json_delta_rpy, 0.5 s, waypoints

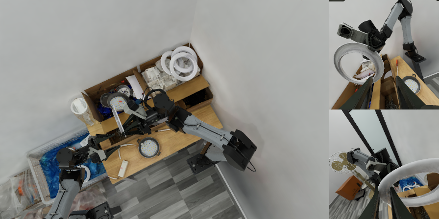R 222 -14 305, -2 100 -4, 90 0 -44, 23. L 213 38 251, -7 -100 1, -87 5 -49, 50. Camera -43 -59 1278, 27 -13 -96, -45 -89 -1

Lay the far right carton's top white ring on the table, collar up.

{"right": {"position": {"x": -8.7, "y": 1.6, "z": 1.4}, "rotation": {"roll": -0.1, "pitch": 6.0, "yaw": 3.0}, "grip": 0.13}, "left": {"position": {"x": -0.1, "y": -0.1, "z": 0.1}, "rotation": {"roll": 0.0, "pitch": 0.1, "yaw": 0.0}, "grip": 0.54}}
